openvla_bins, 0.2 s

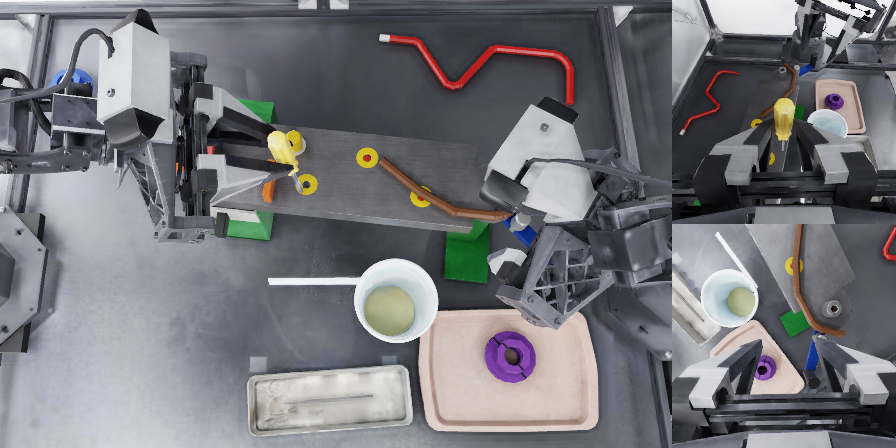R 168 9 567, -30 1 95, 56 -81 19, 54. L -49 -59 516, 89 4 46, 10 96 -27, 17. Camera 794, -1 -29 -96

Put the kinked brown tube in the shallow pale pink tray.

117 113 135 118 139 119 240 128 128 128 128 128 128 0
